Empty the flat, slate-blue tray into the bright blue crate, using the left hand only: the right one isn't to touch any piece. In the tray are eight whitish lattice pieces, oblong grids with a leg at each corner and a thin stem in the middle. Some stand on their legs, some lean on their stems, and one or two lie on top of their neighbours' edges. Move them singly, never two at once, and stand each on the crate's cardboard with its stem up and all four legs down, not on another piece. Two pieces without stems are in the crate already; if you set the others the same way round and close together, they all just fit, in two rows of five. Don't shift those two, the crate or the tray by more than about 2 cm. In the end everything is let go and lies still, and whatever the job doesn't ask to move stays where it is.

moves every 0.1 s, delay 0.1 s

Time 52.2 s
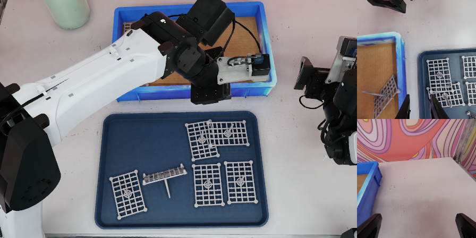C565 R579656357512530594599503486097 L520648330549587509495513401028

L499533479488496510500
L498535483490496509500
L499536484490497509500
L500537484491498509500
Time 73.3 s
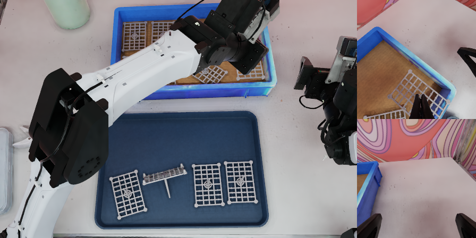C565 R579656357512530594599503486097 L537651360553572545565500424004

L507494507
L507494507
L507494508
L505494506
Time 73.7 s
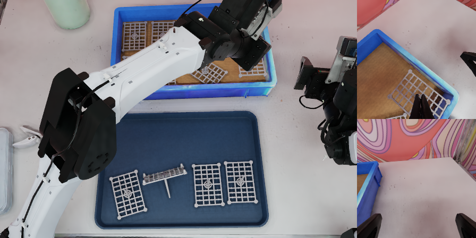C565 R579656357512530594599503486097 L539651363553572544565500424004

L504493504
L503493501
L503492501
L503492501502502498497
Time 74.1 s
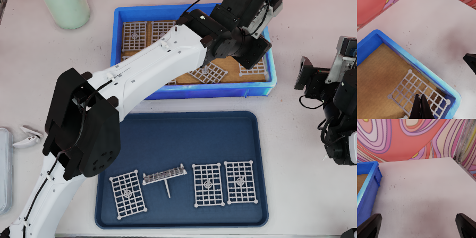C565 R579656357512530594599503486097 L539652364553573544565500424004

L504491501502502498497
L503492501502501498497
L503492502
L502493502
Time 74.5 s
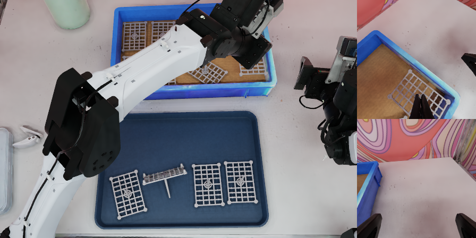C565 R579656357512530594599503486097 L540652364553573544564500423004

L502493502
L502495501
L501495501
L501496500
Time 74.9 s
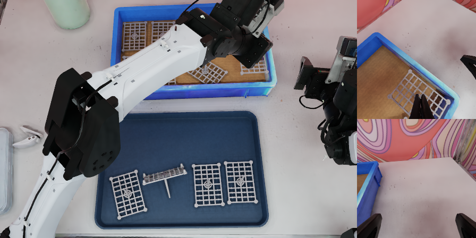C565 R579656357512530594599503486097 L540651364554572544564500423004

L500497500
L500497500
L500498500
L500498499
